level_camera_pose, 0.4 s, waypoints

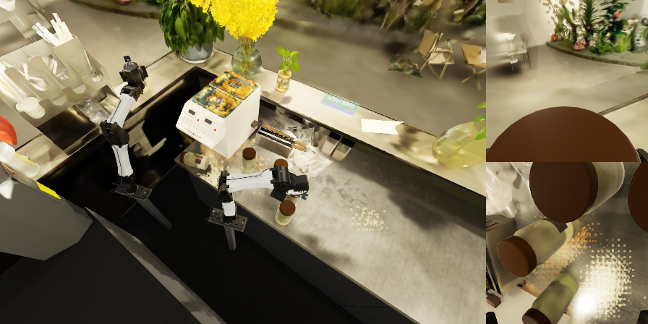R 201 948 479, 18 87 46, -45 49 -75, 95. L -654 768 1156, -48 4 88, 88 4 47, 95. Camera 1226, 0 84 54, 100 0 0
R550737370518587546455549425095 L336692539452504588588504547095

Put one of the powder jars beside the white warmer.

R547737373516587547443547433095 L336692541452503588588503548062
